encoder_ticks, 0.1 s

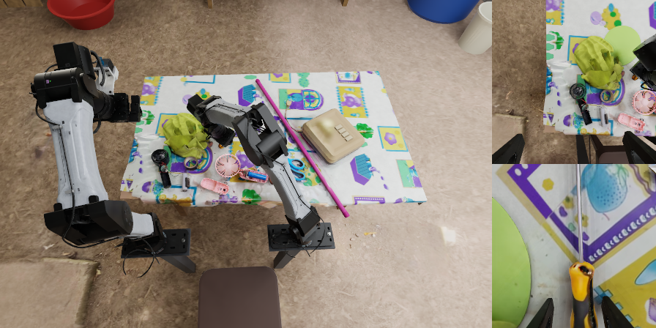R joints 39 133 101 -55 19 80, 387 8 10, 24 -22 -95, -68 -73 0, 46. L joints 12 76 97 -83 6 11, 278 270 312, 47 -1 -88, -1 -100 1, 95. Camera -190 -35 885, 47 -3 -88, -5 -100 1
2489,3560,3197,1421,2261,2964,46,2188,2918,3146,1107,2121,2168,95

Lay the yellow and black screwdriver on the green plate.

2490,3559,3191,1419,2270,2964,46,2188,2918,3146,1107,2121,2168,95
